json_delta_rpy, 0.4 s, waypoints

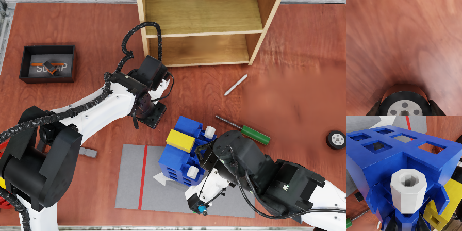R 217 -48 151, 48 47 -74, 32 69 65, 20. L 364 86 17, 19 -11 -98, -51 -86 0, 52. Camera 22 22 855, 37 0 -93, 0 -100 0

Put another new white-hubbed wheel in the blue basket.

{"right": {"position": {"x": -1.9, "y": 17.5, "z": 12.6}, "rotation": {"roll": 3.8, "pitch": -2.6, "yaw": 3.7}, "grip": 0.00}, "left": {"position": {"x": 3.2, "y": -4.8, "z": -4.1}, "rotation": {"roll": -1.0, "pitch": -1.5, "yaw": 0.5}, "grip": 0.10}}
